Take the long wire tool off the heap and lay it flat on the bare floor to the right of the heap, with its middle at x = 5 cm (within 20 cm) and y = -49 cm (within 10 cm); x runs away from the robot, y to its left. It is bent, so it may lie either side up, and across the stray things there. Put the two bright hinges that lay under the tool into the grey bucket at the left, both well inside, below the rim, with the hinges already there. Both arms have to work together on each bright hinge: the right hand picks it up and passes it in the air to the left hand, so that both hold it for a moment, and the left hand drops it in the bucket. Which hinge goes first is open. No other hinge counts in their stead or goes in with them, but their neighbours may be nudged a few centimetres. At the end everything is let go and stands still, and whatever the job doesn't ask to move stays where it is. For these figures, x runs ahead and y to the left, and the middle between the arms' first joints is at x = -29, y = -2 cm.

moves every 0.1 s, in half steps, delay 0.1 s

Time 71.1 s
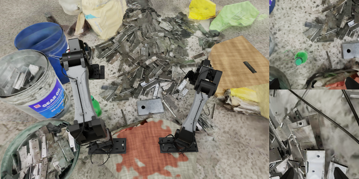C557 R601739425479589540577540451059 L447651367499590544600499505094

R479498504501498506500
R479498504501498506500
R479498504501498506500
R479498504501498506500
R479500502501498506500
R479498504501498506500
R481500503
R486500501
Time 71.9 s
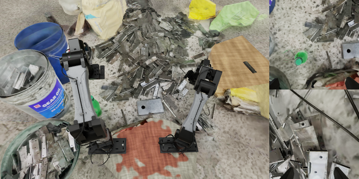C557 R600739426478589540577541451059 L447651367499590544600499505094

R487500502
R487500502
R487500502
R487500502
R487500502
R488500500
R492500501
R494502499
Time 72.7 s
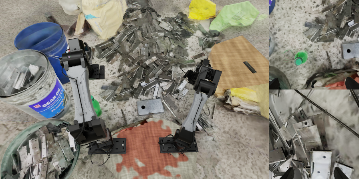C557 R599739426476588540576543451059 L447651367499590544600499505094

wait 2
R498506498
R496510497498500498500
R496516497
R495522495497500493500
R497524493497502493500
R499526492496502491500
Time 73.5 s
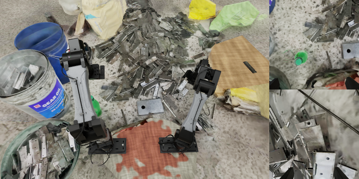C557 R597740427476588540577543452059 L447651367499590544600499505094

R505526495496504491500
R507524495496504491500
R507526493496504491500
R505526493496504491500
R505524493496504491500
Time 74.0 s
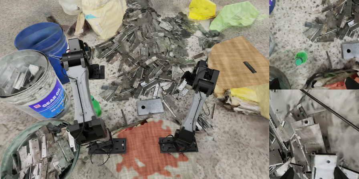C557 R596743427479589540577540451059 L447651367499590544600499505094

R505524495496504491500
R507524495497502493500
R507526495497502493500
R507528495497502495500
R505522495497502495500
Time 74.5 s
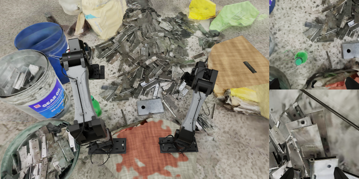C557 R596747427481590540578539451059 L447651367499590544600499505094

R505516493497502495500
R505512495497502495500
R503512493
R503510493
R503510493
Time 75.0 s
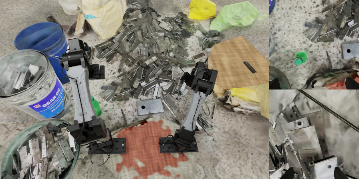C557 R596747427481590540578538450059 L447651367499590544600499505094

R503512493
R503510494
R503510493
R503510493
R503510493
R503510493
R503510493
R501510494
R501508494
R501506496
R501504496
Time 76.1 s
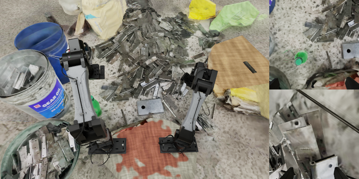C557 R597748427483590539578537450059 L447651367499590544600499505094

R500504498
hold
hold
hold
hold
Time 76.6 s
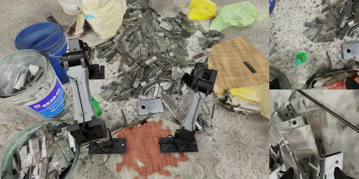C557 R597749426483591539578536450059 L447651367499590544600499505094

hold
R505500497501498506500
R509502494499496514500
R518502491502494525500
R516504489502490531500
R517504485502488531500
R506498487502490525500
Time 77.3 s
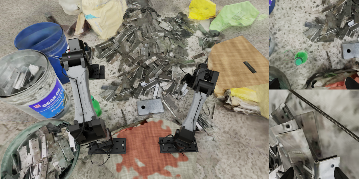C557 R600752425472588538574545450059 L447651367499590544600499505094

R503488493504490523493
R505482495506490521493
R511482496508490524500
R516486491505490525500
R512486492506492521500
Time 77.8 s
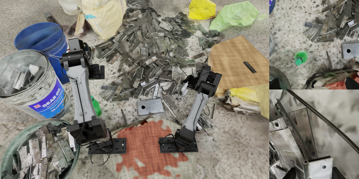C557 R602752424461584538570554454053 L447651367499590544600499505094

R504486491503492515500
R495484493504494511500
R498482500504496509500
R500482502505496507500
R502484502505496505500
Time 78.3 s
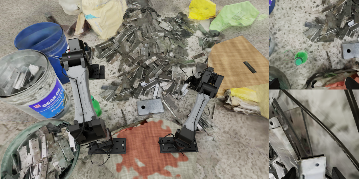C557 R602752423457582537569557455053 L447651367499590544600499505094

R502484502505496505500
R502486500503498505500
R502486500503498505500
R504486501503498505500
R504486503503498505500
R504486503505498505500
R504486503505498505500
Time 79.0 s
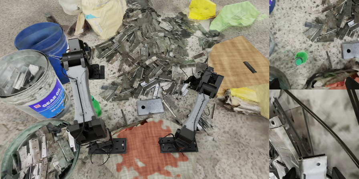C557 R602751423456582537569557455053 L447651367499590544600499505094

R502486500505498505500
R502486500503498505500
R502486502503498505500
R502488500503498505500
R504486503506498503500
R504486501506498503500
R502488500506498503500
R504486501506498503500
R502488500504498503500
R502488500
R502486500503498505500
R504486499
R504488501
R502488502505498505500
R499490504505498505500
R497494506507498505500
R495500507507500507500
R492504509509500508500
R488508508506500509500
R489504504504500509500
R491500502504500509500
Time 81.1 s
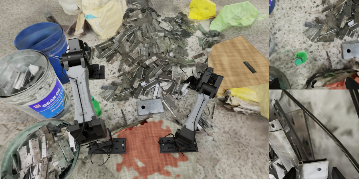C557 R602753424455580539568559456053 L447651367499590544600499505094

R494500501503500507500
R494500501503500507500
R494500499503500507500
R494500499503500505500
R494500499
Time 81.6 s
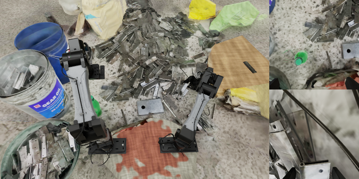C557 R601753425455580540567560457053 L447651367499590544600499505094

R500500500500500500500
R500500500
hold
hold
R496504499500500500494
R492508501500500500494
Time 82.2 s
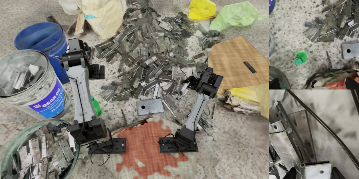C557 R601753425454579541567561457050 L447651367499590544600499505094

R494506501500500500495
R496508499
R496508497
R496508497
R496508497
R496508497498500500460
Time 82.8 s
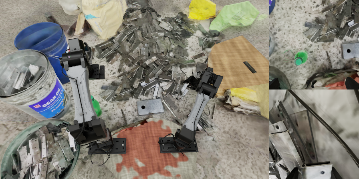C557 R601752425454579541567561457046 L447651367499590544600499505094

R496508497498500500460
R497510495498500498462
R499510496496500497462
R499510496496500497462
R499510496
R499510496
R499510496
R499510496
R497508495
R497508495
R497508495
R497508495
R498488498 L502502500500500498500
R498468500 L504502501503500496500
R498440502 L508504501503502493500
R497410506 L510504502504502489500
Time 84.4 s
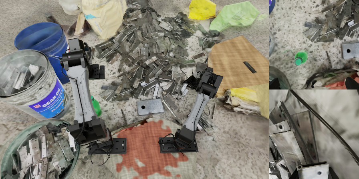C557 R601752426454579541567561457039 L447652367500590544600498505094

R499396508 L512502502506502489500
R486376508 L511500504508502487500
R477358512506502503490 L513500505509502485500
R459354511507502503490 L513500505511502484495
R444364504505504505490 L513500505511502484495
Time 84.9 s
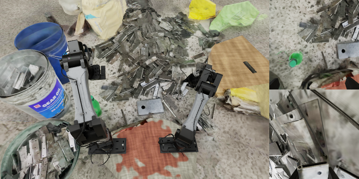C557 R595741424455582535568557453039 L449654367508589546599489503092

R430384493501504506490 L515500505511504484495
R427398488499506508490 L517498507511504484500
R427402488499508508490 L517500507512504482500
R431398489501508506490 L517500505512504482500
R432394493503508507490 L515498505512504482500
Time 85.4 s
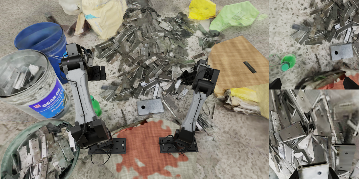C557 R580734419453583528566555448039 L451655368516586549598480502089

R433392498505508505490 L517496507512504482500
R431396497505510507490 L517498507513504482494
R430400495505510507490 L517498505512504482494
R430400493503510507490 L517498505512504482495
R430400493503508507490 L517496507513504482500
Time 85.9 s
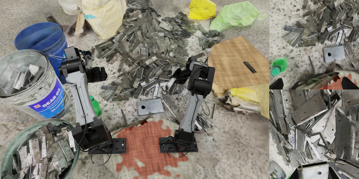C557 R564725416453584525564552443039 L453656369525582552596471500083

R430400493502508509490 L517498507513504482500
R427404486502510509490 L517496505513504482500
R426406482500510510490 L517494507513502482500
R426406480498510510490 L517494507512502482500
R426404484500510510490 L517496507512502482494
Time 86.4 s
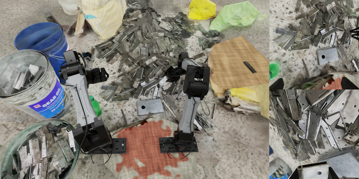C557 R549716413452585522562551440039 L456657369533576555592462497082

R426406482498510510490 L517494507512502482494
R427408478498510510490 L517496505512504482495
R427408478498510510490 L517494505512504480500
R427406478498510510490 L517494505512502480500
R427404478498510512490 L517494505512502480500
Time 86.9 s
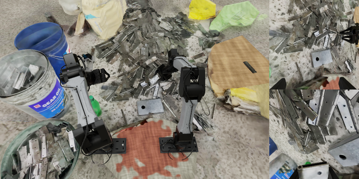C557 R533709408451586518559547435039 L458659370541571557588453494076

R426402480498510512490 L517494505512502480500
R426398484500510512490 L517492505514504480500
R425392488502510513490 L517494505514504480495
R425390488502510513490 L517492505514504480495
R425390486502510513490 L517492505512504482495
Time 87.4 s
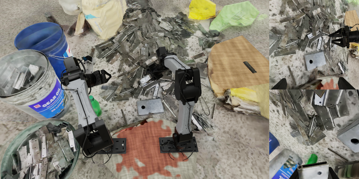C557 R517702404450586513557543430039 L461660371549564560583445491071

R426392484502510513490 L515490505512502480500
R426394480500510512490 L515492505512502480500
R426392480500510512490 L515492505512502480500
R432396481500510512490 L515490505513504482500
R442406483500508512490 L513488505513504484500
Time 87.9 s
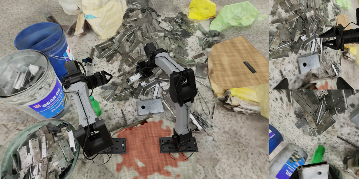C557 R500692400449585511554541427039 L463661371555556561577438488069

R454420485498508512490 L511488504511502486500
R475436491500506510490 L510488502508502487500
R481446494500506510490 L508488501508502489495
R481452494499504508490 L508490499508502491495
R476450496501504508490 L508492499508502491500
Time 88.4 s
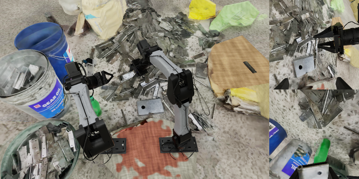C557 R493686398448585510551540424039 L464661372559551563574434485065

R474450497502502511490 L506492499506502491500
R481456494502502511490 L506492499506502491500
R484456497501502508490 L506492499505502493500
R484454499502502509490 L506494499505502493500
R480454500502502509490 L504494499505500493500
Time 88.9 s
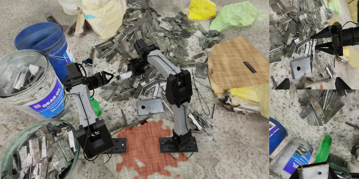C557 R490684397448585509550539423039 L465661372560549563572433484065

R486458497502502509490 L504492499505500493500
R492460501502500509490 L505492497505502493500
R498462502504500509490 L504490499505502495500
R499462504504500509490 L503492496503502494500
R499462504504500509490 L503492496
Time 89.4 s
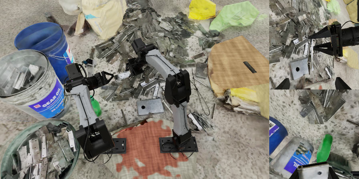C557 R488684396448585508550538422039 L465661372561548564571432484065

R497462504504500509490 L503492496
R497462504504500509490 L503494496
R499462506506500509490 L503494496
R497462504506500509490 L503494496
R497462504506500509490 L503494496
R499462504506500509490 L505494497
R497462506506500509490 L504494499
R497462504506500509490 L502496498
R497462504506500509490 L502496498
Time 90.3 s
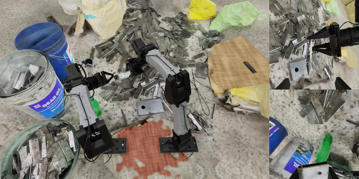C557 R488684396448585508550538422039 L465661372562547564570431483065

R497462504506500509490
R497462504506500509490
R497462506506500509490
R497462504506500509490
R497464504506498509490
R499466504506498509490
R497466504506498509490
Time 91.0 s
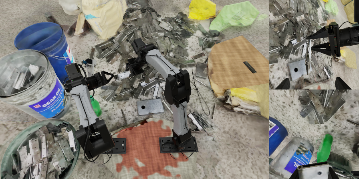C557 R488683396448585509549538422039 L465660372562546564570430482065

R497466504506500509490
R497466504506500509490
R497466504506498509490
R497466504506498509490
R497466504506498509490
R497466504504500509490 L507508505
R497466504504500509490 L514516511499498496500
R497466504504498509490 L528528524497498493500
R500466502504498509490 L538536538496498491500
R500468502504498509490 L538534548499498496488
R500472500502498509490 L527526550500494498488
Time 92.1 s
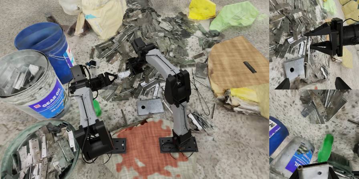C557 R488683397448585509549539422039 L472666374566544561565426483060

R498472500502498509490 L519520550502492502493
R498472498503498507490 L508516542502492502500
R498472500503498507490 L505516538501494504490
R500472500503498507490 L504518533501494504490
R500472500505500507490 L509518530501496504495
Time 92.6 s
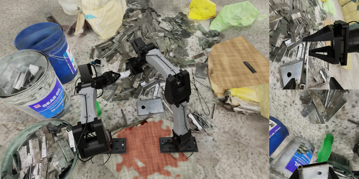C557 R488682397447585510549539422039 L475668380565543562565426484045

R500474500503500507490 L511520527
R500476500503500507490 L509518526
R500476500503498507490 L509518526
R500476500503498507490 L509518526
R500476500503498507490 L506516521
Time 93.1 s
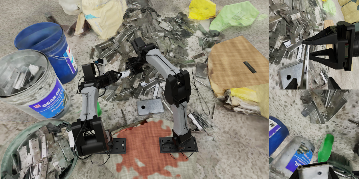C557 R488682397447585510549539422039 L478669382565543562565426483044

R500476500503500507490 L501514518500496502460
R500476500503500507490 L499512516500496502460
R500476498503498507490 L499512514500496502477
R498476502505498507490 L509500508502502500494
R496476501505498507490 L509500508502502500495
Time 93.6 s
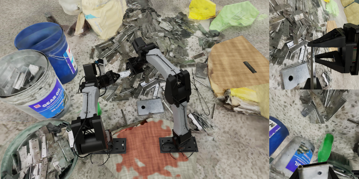C557 R488682397447585509549539422039 L477671383563545563567427486006

R496476499505498507490 L509500508502502500495
R496476499505498507490 L509500508
R496476501505498507490 L509500508
R496476499505498507490 L509500508
R496476499505498507490 L507500507
R493476497504498509490 L505498505
R491476496504498509490 L504498503
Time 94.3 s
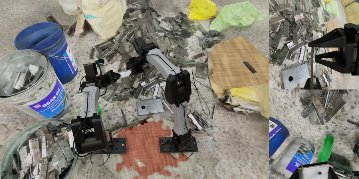C557 R489682397448585510548539421039 L477671384563545563567427486006

R491476496504496509490 L504498503
R491476496504496509490 L504498503
R491476496504496509490 L504498503
R491476496504496509490 L504498503
R491476496504496509490 L504498503
R491476496504496509490 L504498503
R491476494502496509490
R491476494502496509490
R489478492503496507490
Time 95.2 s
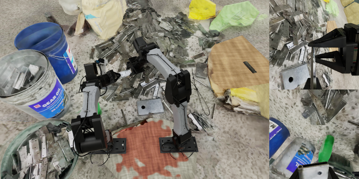C557 R489682398448585511548539422039 L477671384563545564567427485006

R489478492503496507490
R489478492503496507490
R491478492503498507490
R489478492503496507490
R489480492501498506490
R490482490501498506490
R490482490501496506490
R490482490501496506490
R490482490501498506490
R490482490501498506490
R490482490501498506524
R490482490501496506524
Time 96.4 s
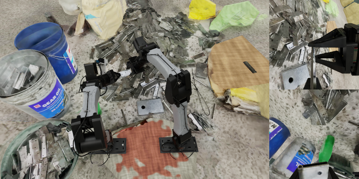C557 R488681398446583511548541422050 L478671384563545563567427485006

R492482490501496506521
R502496498 L492498501
R509508506 L490498500
R511510508501504494500 L490498500
R521500508499504492500 L481492490501492504495
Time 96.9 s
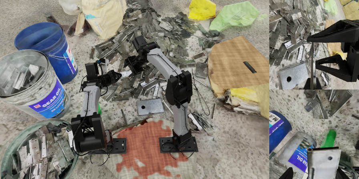C557 R487678396442581509548543423061 L479671384564545562566427484006

R531490510500502490500 L475486481502488509495
R553482512501502486500 L455474467503480517495
R574482516502502480500 L437466456502474525495
R596514520500502476500 L422466459501468529495
R609546516495502471500 L412460467502468533495
